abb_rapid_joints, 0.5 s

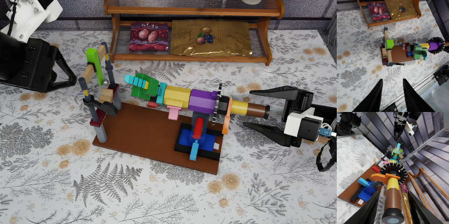R joints -7 82 24 44 -82 -63, 278 -172 175, 26 97 -4, 65 -14 74, 60. L joints -17 74 84 -68 15 -1, 277 174 268, 40 -39 -83, -40 -89 23, 44. Camera -30 4 590, 59 -2 -81, -2 -100 1
T_ROB_R: MoveAbsJ [-7.2,82.4,24.1,43.8,-82.4,-62.8], vmax, fine, tool0;
T_ROB_R: g_MoveTo 60.0;
T_ROB_L: MoveAbsJ [-17.2,74.4,84.0,-68.4,15.1,-1.3], vmax, fine, tool0;
T_ROB_L: g_MoveTo 43.6;

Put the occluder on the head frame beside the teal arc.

T_ROB_R: MoveAbsJ [-7.1,81.3,23.5,42.9,-82.2,-62.6], vmax, fine, tool0;
T_ROB_R: g_MoveTo 19.8;
T_ROB_L: g_MoveTo 43.4;
